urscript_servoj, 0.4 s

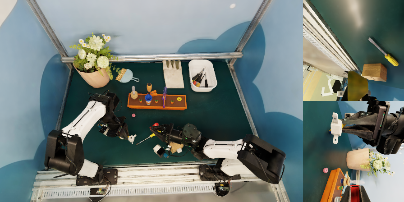R joints 54 79 17 54 -14 -83, 189 19 167, 38 91 -16, 20 8 98, 14. L joints -16 89 63 -78 35 -89, 168 154 135, -37 -48 -80, 92 -30 -24, 12. Camera -88 44 935, 49 -2 -87, -3 -100 1
servoj([0.9482, 1.3842, 0.2966, 0.9467, -0.2429, -1.4459]) # right
rq_move(217) # right
servoj([-0.2837, 1.5543, 1.0978, -1.3670, 0.6111, -1.5531]) # left
rq_move(223) # left

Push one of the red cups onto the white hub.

servoj([0.9859, 1.7493, 0.3671, 1.3351, -0.1993, -1.5992]) # right
rq_move(255) # right
servoj([-0.3446, 1.4476, 1.1289, -1.2659, 0.5525, -1.3840]) # left
rq_move(255) # left
